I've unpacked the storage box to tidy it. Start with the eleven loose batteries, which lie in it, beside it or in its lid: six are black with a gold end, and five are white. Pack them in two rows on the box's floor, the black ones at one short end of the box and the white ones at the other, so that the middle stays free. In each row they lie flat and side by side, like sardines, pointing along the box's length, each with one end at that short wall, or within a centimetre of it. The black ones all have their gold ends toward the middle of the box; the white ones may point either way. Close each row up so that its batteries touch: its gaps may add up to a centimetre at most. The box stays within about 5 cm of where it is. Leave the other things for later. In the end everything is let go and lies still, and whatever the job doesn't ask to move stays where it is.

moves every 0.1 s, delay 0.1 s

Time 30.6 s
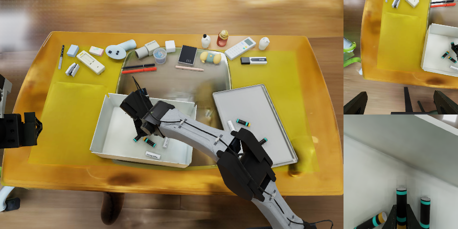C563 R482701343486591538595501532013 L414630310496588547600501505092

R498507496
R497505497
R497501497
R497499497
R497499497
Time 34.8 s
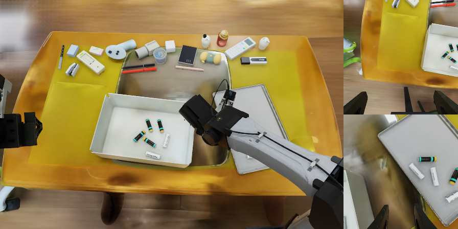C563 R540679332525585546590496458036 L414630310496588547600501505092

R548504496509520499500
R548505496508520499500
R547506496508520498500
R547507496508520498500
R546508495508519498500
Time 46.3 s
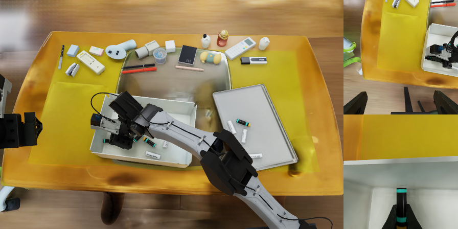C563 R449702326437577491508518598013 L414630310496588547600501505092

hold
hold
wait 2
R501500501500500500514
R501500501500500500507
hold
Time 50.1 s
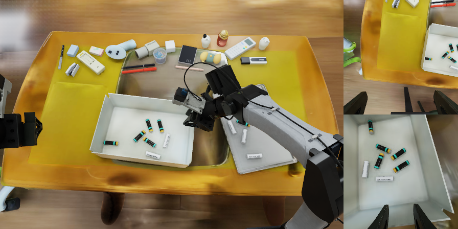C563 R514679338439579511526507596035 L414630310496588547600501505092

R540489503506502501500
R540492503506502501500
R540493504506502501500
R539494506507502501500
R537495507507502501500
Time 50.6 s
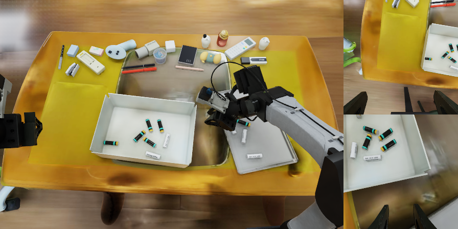C563 R532682340441579515532506595035 L414630310496588547600501505092

R535499506506501501500
R534502505506501500500
R533506505505501500500
R532510504503501500500
R532511504
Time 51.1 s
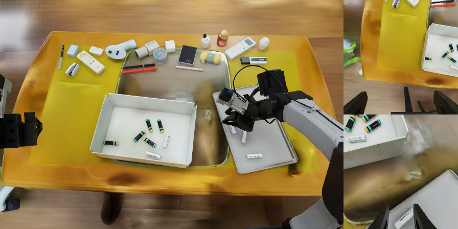C563 R547687343442579520536503593035 L414630310496588547600501505092

R530513504502500500500
R526512503502500500500
R521509503
R515505502
R512505501
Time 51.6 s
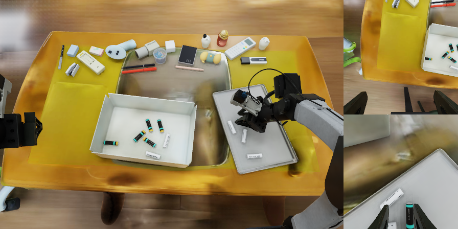C563 R558692345443579522538501592035 L414630310496588547600501505092

R510504501502500501500
R509504501
R508504501
R507504501
R507504501
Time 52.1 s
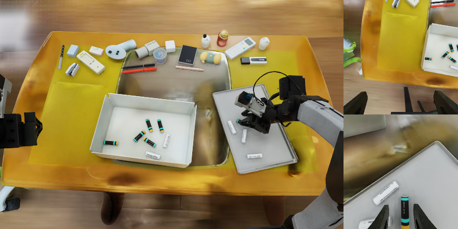C563 R562695345443579523538500592035 L414630310496588547600501505092

R508504501
R506502501
R503500500
R501498500
R501497500
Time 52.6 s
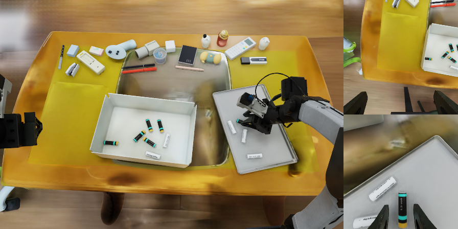C563 R564697345443578523538500592035 L414630310496588547600501505092

R501497501
R501497501
R501497501
R501497501
R501497501
R501498501
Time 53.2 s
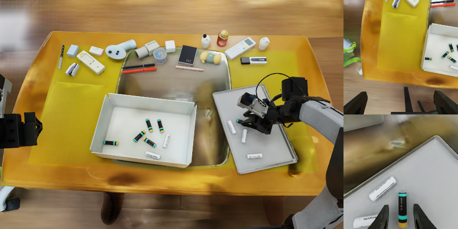C563 R564697345442578523538501592035 L414630310496588547600501505092

R500498501
R500498501
R500498501
R500498501
R500498501
R500498501
hold
R500498501
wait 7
R500504501
R500508501
R500512501
R500515499
R500516496
R500520493496500500500
R499523492495500500500
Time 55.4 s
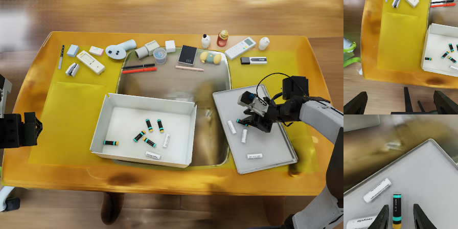C563 R564696347442577527538497592035 L414630310496588547600501505092

R499525492495500500500
R499525491495500500500
R499522490495500500500
R499519490495500500500
R499518491496500500500
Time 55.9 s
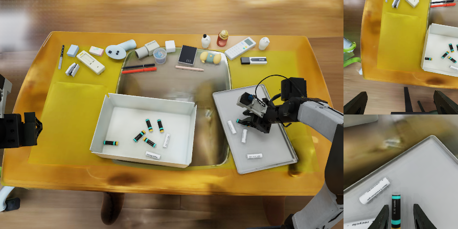C563 R564699348442577526538497592035 L414630310496588547600501505092

R499517491496500500500
R499517490495500500500
R499517490495500500500
R500514492496500500500
R500508496
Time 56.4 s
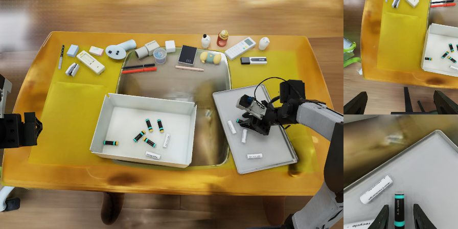C563 R564701346442578524538500592035 L414630310496588547600501505092

R500503499
hold
hold
R500501500500500500471
R500501500500500500471
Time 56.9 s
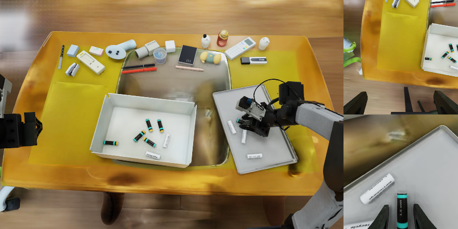C563 R564703345442578523538501592019 L414630310496588547600501505092

R500501500500500500487
R500501500500500500494
R500500500500500500494
R500500500500500500494
R500488501503500499490
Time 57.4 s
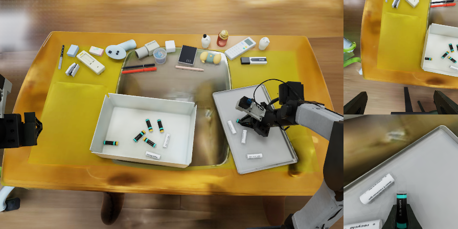C563 R564703346442578524538501592013 L414630310496588547600501505092

R501476503506500499490
R487460507507500499490
R473444511507499498490
R456437510506498499490
R446434512506498501490
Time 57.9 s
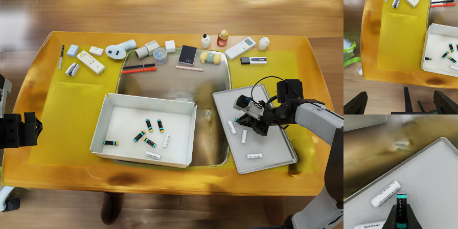C563 R557695345442579522535499594013 L414630310496588547600501505092

R452443510505499502490
R460452508503500502490
R465459507502501502490
R463460507502500501490
R459464506501499501490
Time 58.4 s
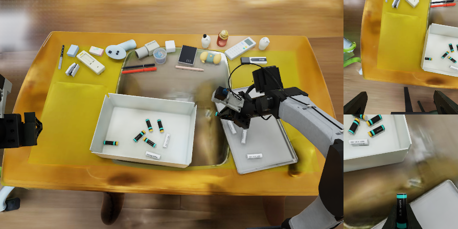C563 R540684344440578518530500596013 L414630310496588547600501505092

R457470506500499501490
R457478506498499500490
R457485505497499499490
R457487505498499499490
R456485504499499499490
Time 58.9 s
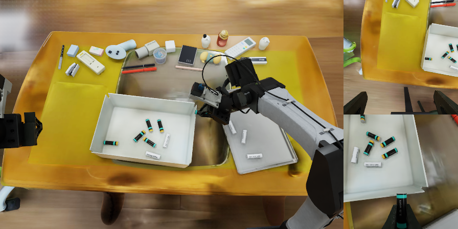C563 R523679343440579511523504597013 L414630310496588547600501505092

R456486504499499499490
R456488505499499499490
R457492505499499498490
R457493504500499498490
R456494504500499498490
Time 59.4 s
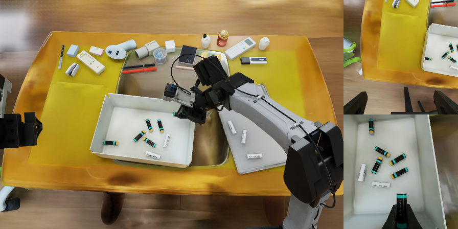C563 R505680341442581504517507598013 L414630310496588547600501505092

R456494503500499499490
R456495504501499499490
R457496503501499499490
R456497502501499499490
R456497502
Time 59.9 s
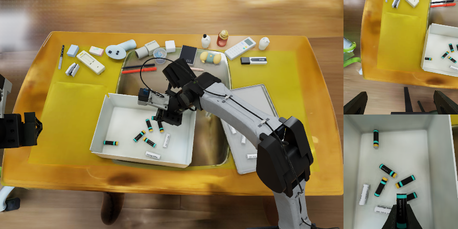C563 R488684340445583499511509599013 L414630310496588547600501505092

R456498501502500501490
R456498501
R457499500503501502490
R457500500503502503490
R456500500504502504490
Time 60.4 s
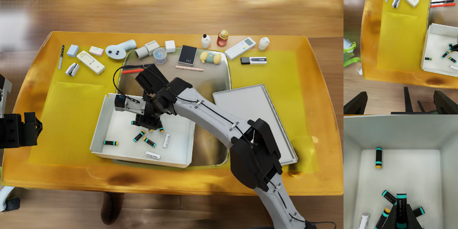C563 R471689338445584497508508599013 L414630310496588547600501505092

R455499502505503505490
R459502498505503506490
R465505495504503506490
R473505493502503504490
R481510492500503502490
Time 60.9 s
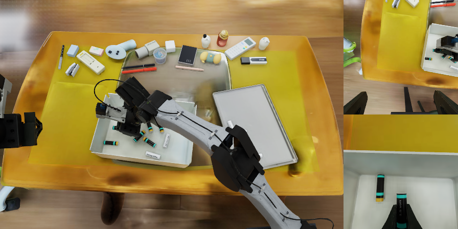C563 R455693336440580501507504600013 L414630310496588547600501505092

R486512493499503501490
R490512494
R492511494499502500490
R493510495
R494509494500501499490
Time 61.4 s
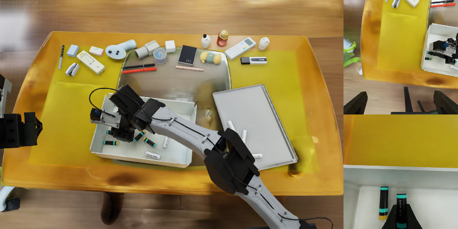C563 R450698333438578502507504600013 L414630310496588547600501505092

R495507495
R496507497
R496508499500501500490
R497508500
R498507499
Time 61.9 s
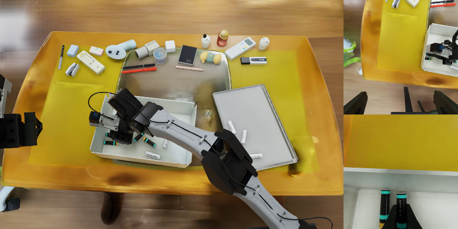C563 R448700332437578501507503600013 L414630310496588547600501505092

R498504499
R498501499
R498500499
R498500499
R498500499
R498500499
hold
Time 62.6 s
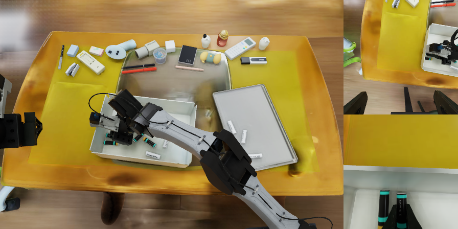C563 R448701332438578501507504600013 L414630310496588547600501505092

hold
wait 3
R499498501
R499498501
R499498501
R499497501
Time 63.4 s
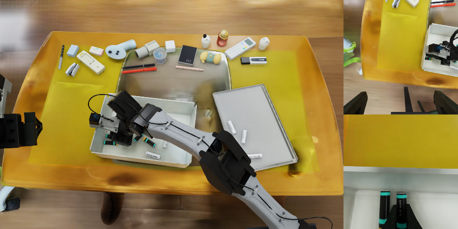C563 R448702332438579502508504600013 L414630310496588547600501505092

R499497501
R499497501
R499497501
R499497501
R499497501
R499497501
R499497501
R499497501
R499497501
R499498500
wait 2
R500499500501500501514
R500499500501500501507
hold
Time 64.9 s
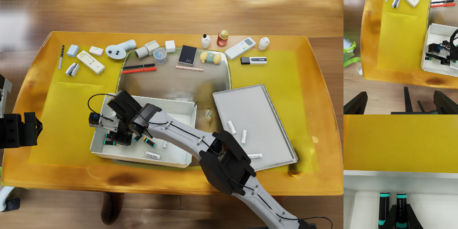C563 R447701332437578502508503600019 L414630310496588547600501505092

R503502498
R503502498
R503502498
R502500498
R499485501501500502500
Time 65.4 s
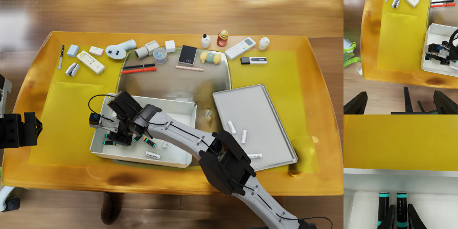C563 R448703332438578502508504600020 L414630310496588547600501505092

R497470503503500504500
R496462504504500505500
R495456504505500506500
R508454506504503505500
R522456508503505502500
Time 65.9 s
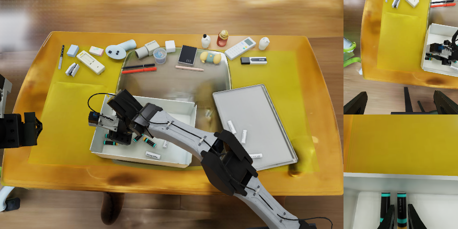C563 R448697332436577503508502600020 L414630310496588547600501505092

R532462506502507501500
R535468507502509500500
R540474507501510499500
R541477506501511499500
R542478505501511499516
